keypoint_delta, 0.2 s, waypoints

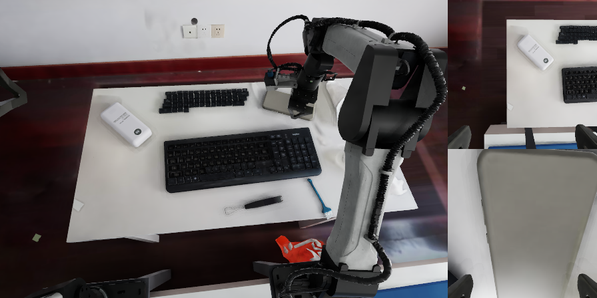R 245 568 420, 1 100 0, 26 0 97, 94. L -300 249 179, -3 88 48, 100 -2 9, 94. Camera 599, 4 91 42, 100 -4 0

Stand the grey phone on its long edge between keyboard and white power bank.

R500507503497500502501499501
